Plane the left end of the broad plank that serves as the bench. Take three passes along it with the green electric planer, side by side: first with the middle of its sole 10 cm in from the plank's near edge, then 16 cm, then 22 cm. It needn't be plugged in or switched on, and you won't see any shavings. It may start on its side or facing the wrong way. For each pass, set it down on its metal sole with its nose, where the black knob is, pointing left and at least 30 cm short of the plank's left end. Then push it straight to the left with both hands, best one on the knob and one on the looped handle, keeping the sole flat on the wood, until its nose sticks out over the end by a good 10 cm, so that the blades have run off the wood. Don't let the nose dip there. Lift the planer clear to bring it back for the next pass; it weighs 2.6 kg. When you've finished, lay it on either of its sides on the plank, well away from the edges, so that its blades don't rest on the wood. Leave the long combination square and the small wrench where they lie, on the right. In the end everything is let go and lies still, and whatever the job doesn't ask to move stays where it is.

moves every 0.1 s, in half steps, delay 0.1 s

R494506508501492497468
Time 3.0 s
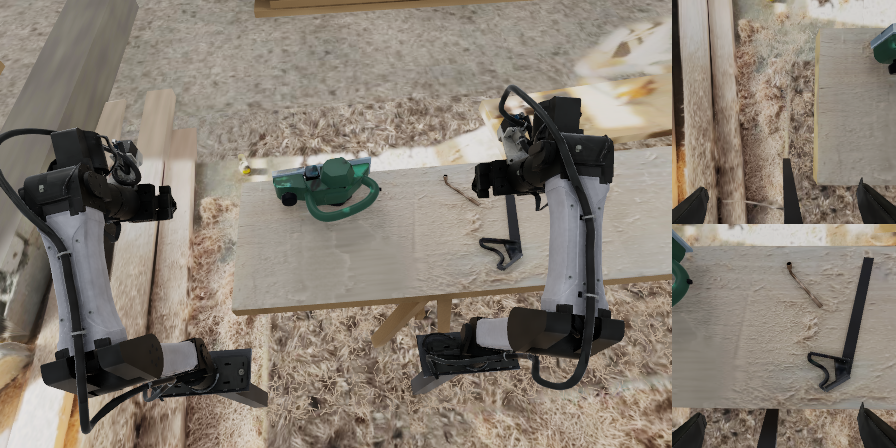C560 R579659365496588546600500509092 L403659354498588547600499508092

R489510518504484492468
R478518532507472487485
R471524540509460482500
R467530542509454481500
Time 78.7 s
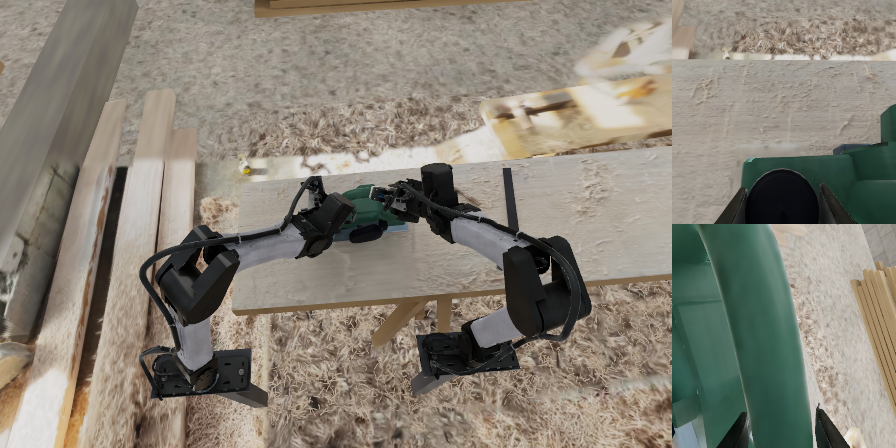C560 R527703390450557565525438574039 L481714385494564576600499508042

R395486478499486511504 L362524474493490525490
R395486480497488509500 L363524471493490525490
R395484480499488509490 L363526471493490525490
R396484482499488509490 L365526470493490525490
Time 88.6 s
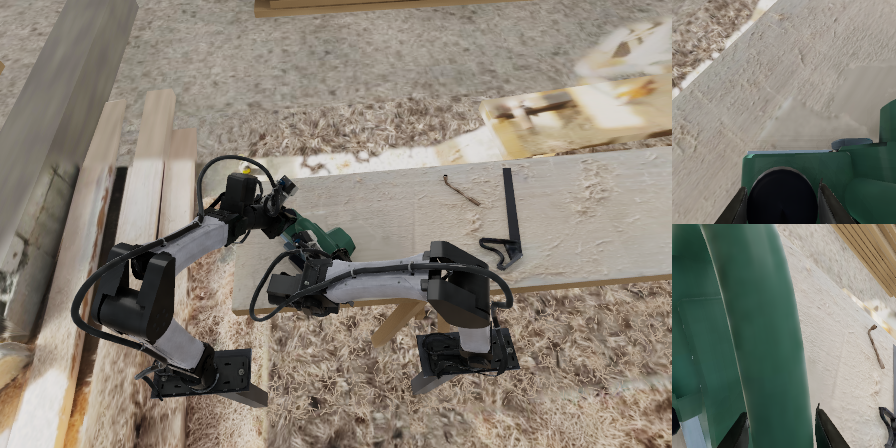C560 R497703347519559578575440527038 L466712381554570547566500425042

R511486507522496489490 L495562458480504504490
R514496506519498488490 L492570454478504505490
R516502504517498486490 L488574454479504506490
R518508503514498485490 L487582450475502508490
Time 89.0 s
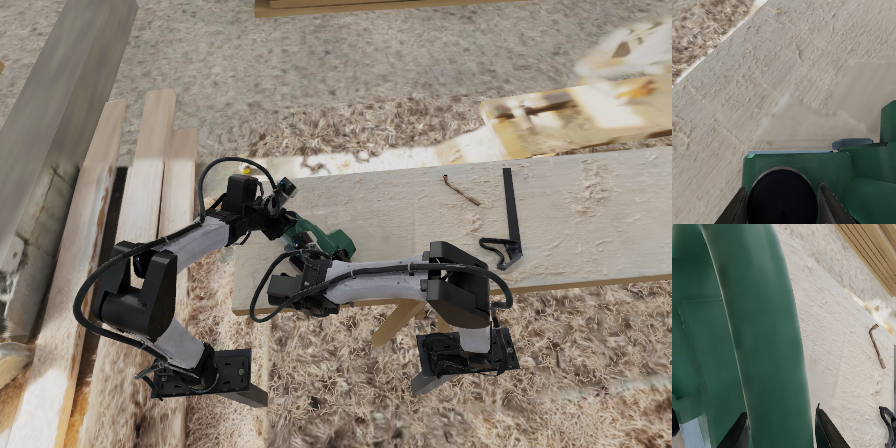C560 R497704347519559578575440528038 L466713380554570546566499425042

R518510503514498485490 L486584448475502508490
R519516500512498484490 L485586446473502508490
R520522498512498484490 L485588446474502510490
R520528498509498482490 L485590444472502511490
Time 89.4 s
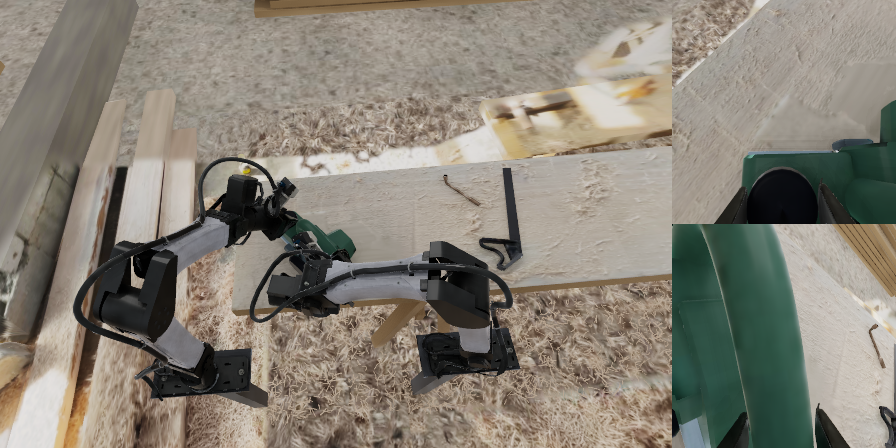C560 R497704347519559578575440527038 L466713380555570547566499424042

R522532495507498481490 L484592442472502511490
R523538493504498480490 L482594443472502511490
R524538495504498480490 L482594443470502511490
R524538495504498480490 L482594443470502511490
R523538493504498480490 L482594443472502511490
R523538493504498480490 L482594443472502511490
R523538493502498480490 L482594443470502511490
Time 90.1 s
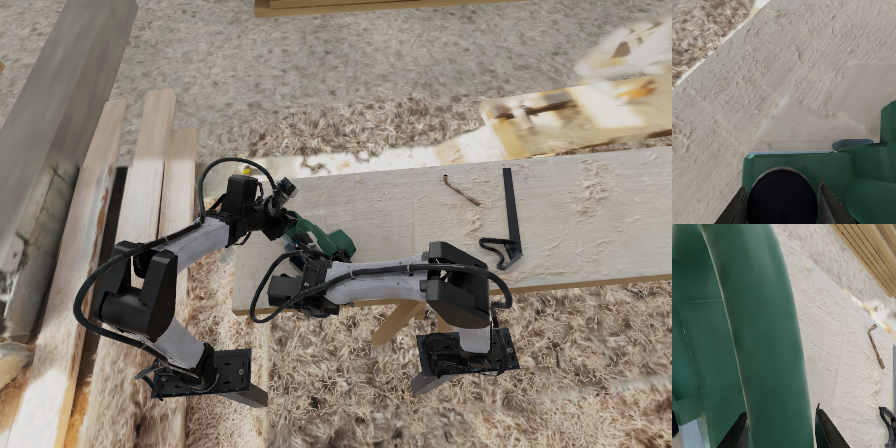C560 R497704347519558579575439527038 L466713380555569547565499424042

R523538493502498480490 L482594443470502511490
R523538493502498480490 L482594443470502511490
R523538493502498480490 L482594443470502511490
R523538493502498480490 L482594443470502511490
R523538493502498480490 L482594443470502511490
R523538493502498480490 L482594443470502511490
R523538493502498480490 L482592443472502511490
R523538493502498480490 L483590445472502511490
R523538493502498480490 L481590445472502511490
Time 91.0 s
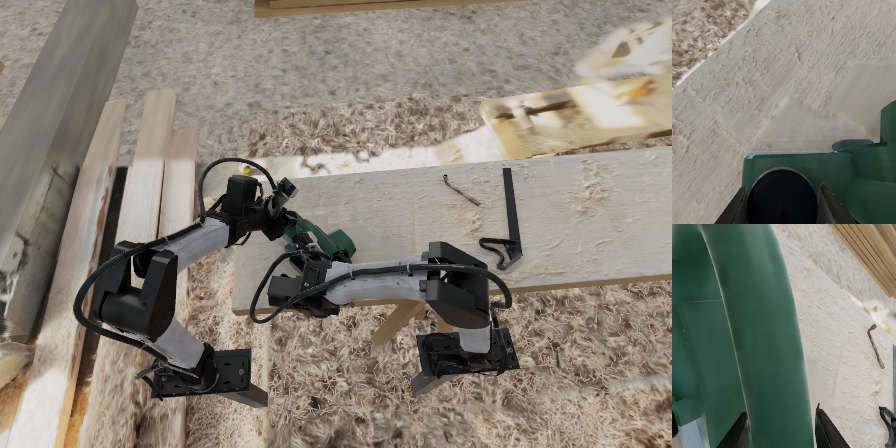C560 R497704347519558579575439527038 L466713380555569547565499424042

R523538493502498480490 L481590445470502511490
R523538493502498480490 L482590443470502511490
R523536493502496479490 L482588443470500511490
R523536493502496479490 L481588445470500511490
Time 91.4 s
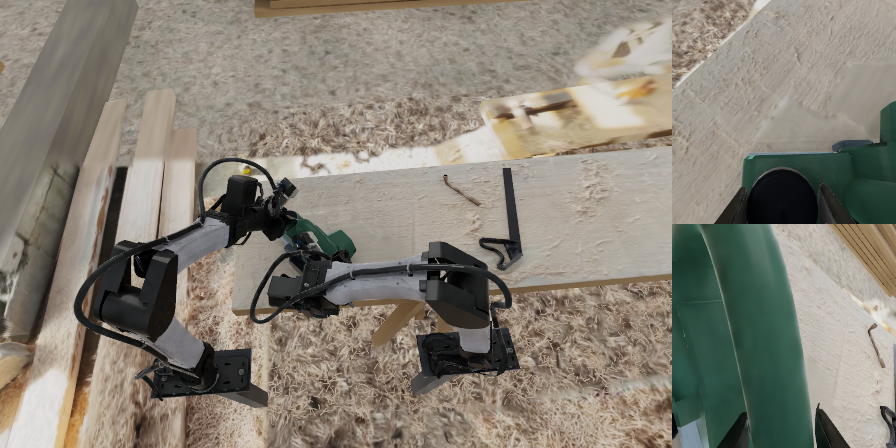C560 R497704347519558579575440526038 L466713380555569547565499424042

R523536493502496479490 L486564460480500508517
R523536493502496479490 L490538476487500506517
R523538493502496479490 L494528481491498505515
R523536493502496479490 L498506492496498501500
R523538493502496479490 L498494501500496500500
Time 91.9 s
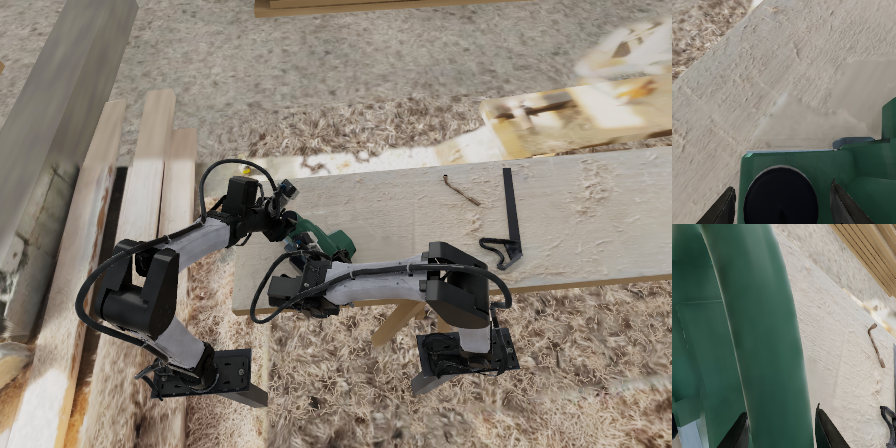C560 R497704347519558579575440526038 L466714380555570546565499424057

R523536493502496479490 L485474492
R523536493502496479490 L473456481
R528536496499498482490 L460436471498492501500
R531536499496498487490 L451424471500490500500
R534534502494498487490 L454430472500492500500
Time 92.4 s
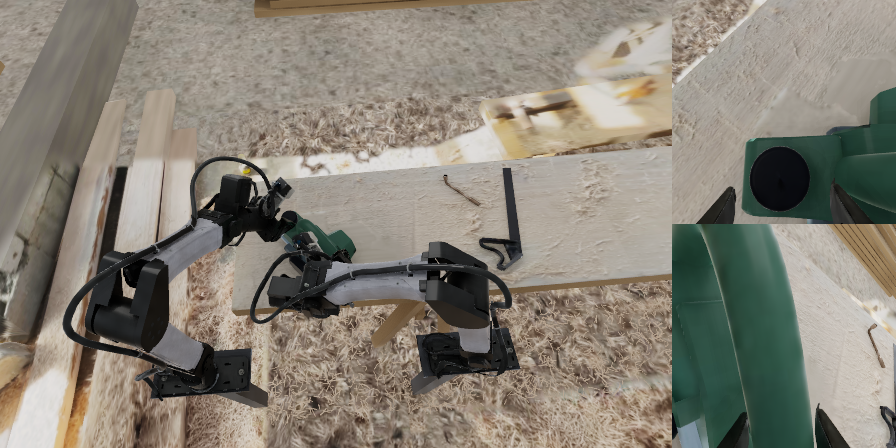C560 R497704347519558580576440526038 L461706377553571547567499426057

R542532508486498496490 L451436471497490499500
R550528514478500505490 L449438470496490499500
R553524517475502508490 L453442470496490499500
R556522520470504511490 L453438470497490499500
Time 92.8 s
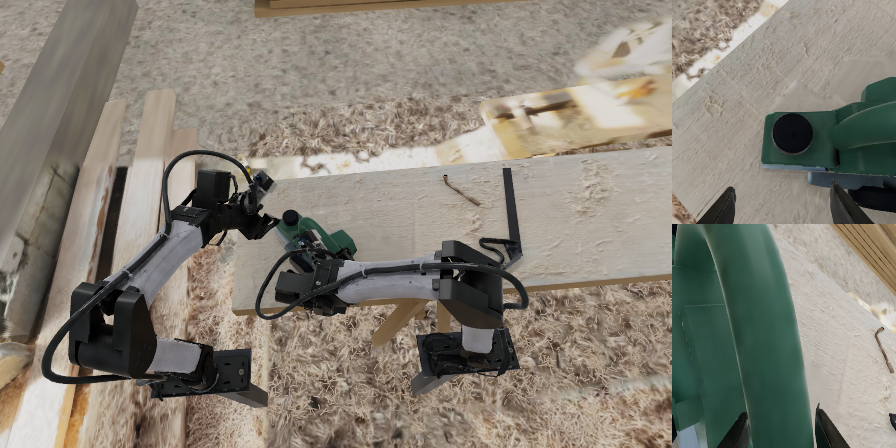C560 R499704349513562578580447529038 L453696373550572549571499430057

R557522522471504515490 L450438467497490499500
R557522522473504515490 L453442469497490499500
R555522523473504515490 L453440469497490499500
R553520523473504515490 L450442465496488499500
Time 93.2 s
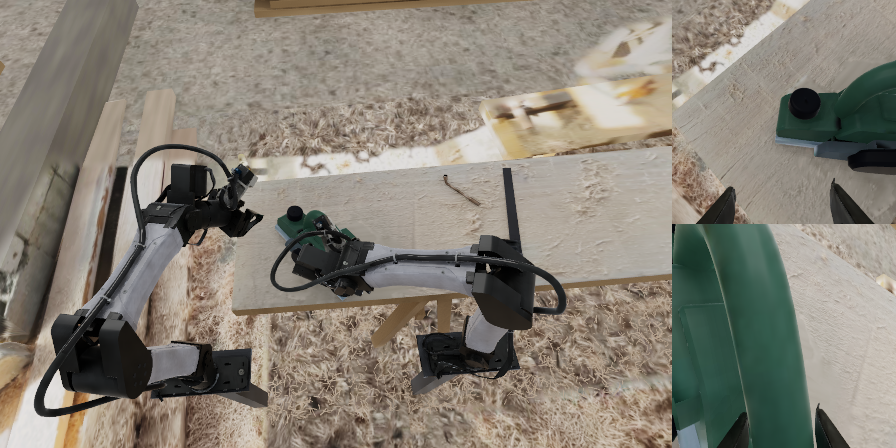C560 R504703353504573569586463535038 L445686369546573551576498435057

R551518522475504514490 L453446469496488499500
R552518526469502516490 L456446472496490499500
R552516532466502519490 L458450471495490497500
R553516536462502520490 L472468477497494497500
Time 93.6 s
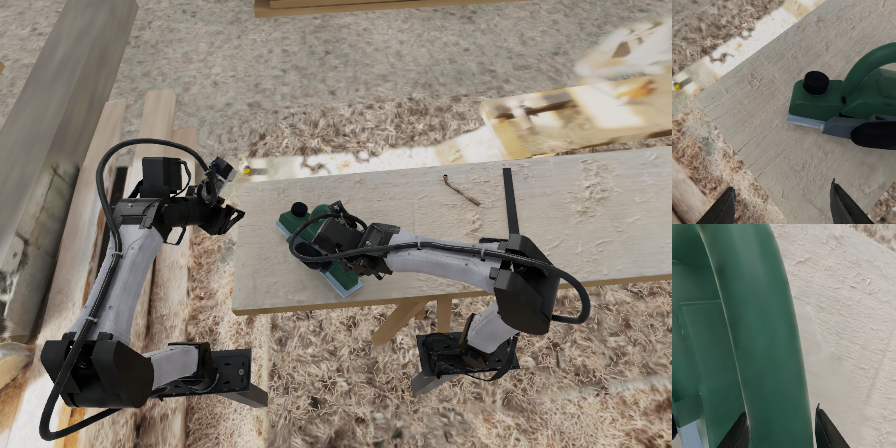C560 R508705356494584554590481539038 L436677365541575552580497441057

R549516537462502520490 L490484482
R549520537460502521490 L502498485
R549524535458502521490 L502504485493500498500
R549528535457504522490 L502504485493500498500
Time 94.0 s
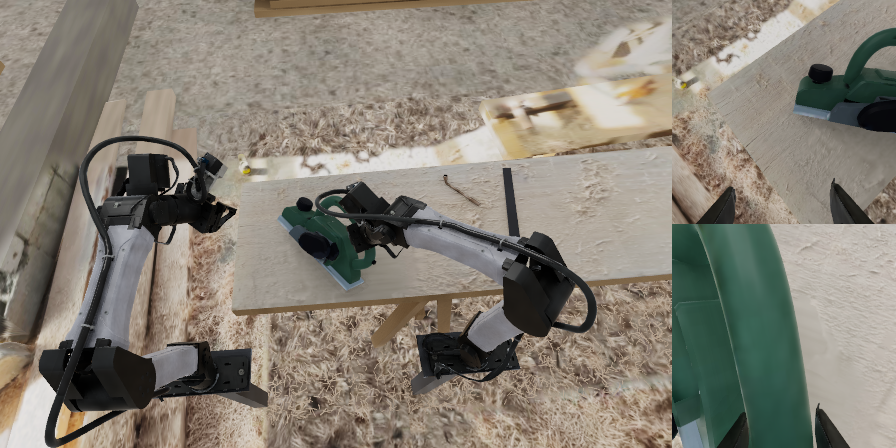C560 R513704363480591537591503541038 L435674365541574554581498441057

R546532534455504522490 L500504487
R541536531455504522490 L500504487
R539538530455502522490 L500506487495500497500
R535540527454500520490 L500506487495498497500
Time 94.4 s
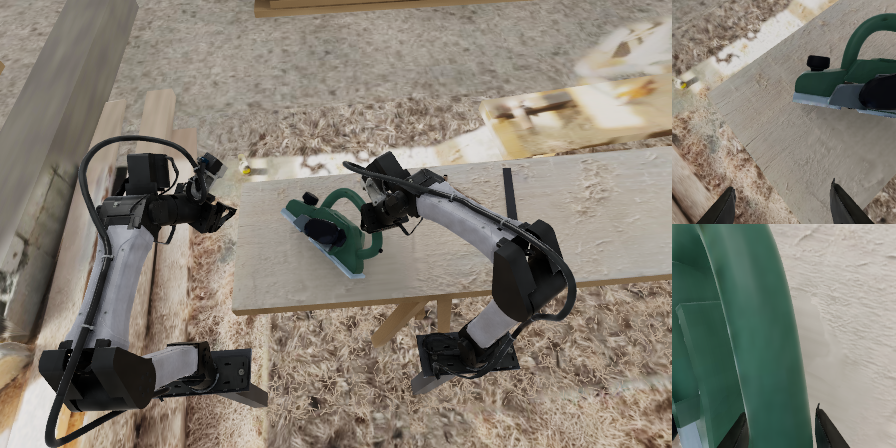C560 R517705370466592517590527534038 L435674365541574554581498441057

R532540522458496519490 L500506487493498498500
R524536511469496514490 L500506487493498498500
R519534507474496510490 L500506487495498497500
R516532504476494510490 L500506487495498497500
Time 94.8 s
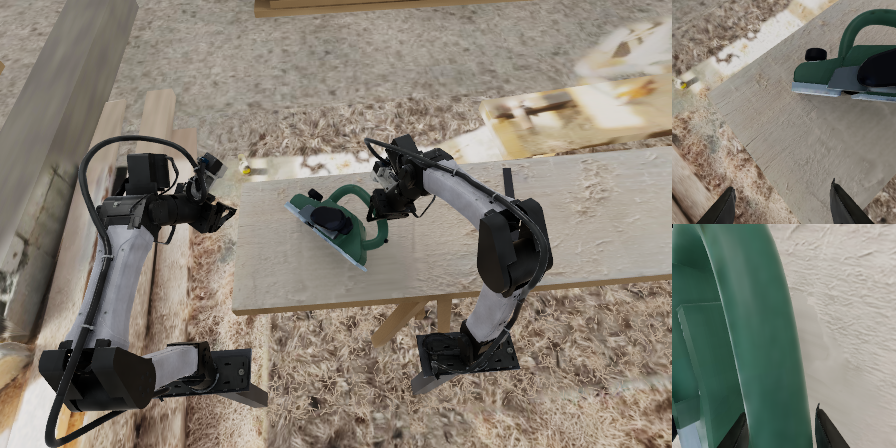C560 R520708374455589502586543527038 L435674365541574554581498441057

R516532504475494508490 L500506487493498498500
R514530504477494507490 L500506487493498498500
R511528501481494506490 L500506487495498497500
R511526501483496505514 L500506487495498497500
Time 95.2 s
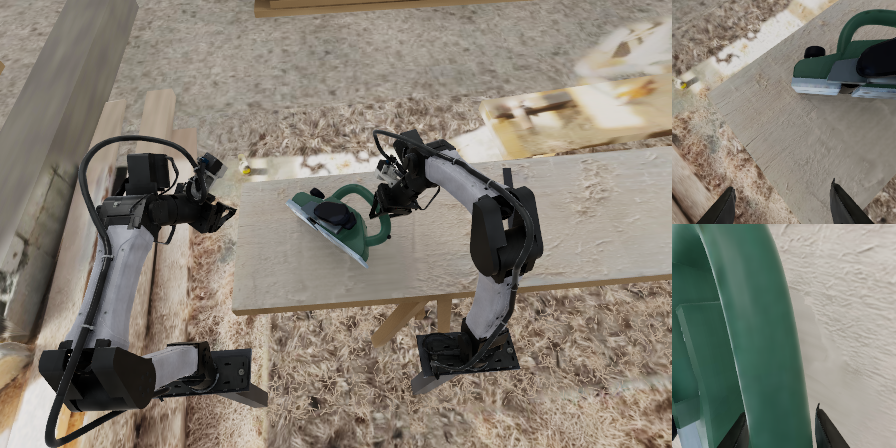C560 R522710377450586492583551522038 L435674365541574554581498441057

R511526501481496506505 L500506487493498498500
R508522498485496505500 L500506487493498498500
R506514498491496505500 L500506487495498497500
R500506492495494506500 L500506487495498497500
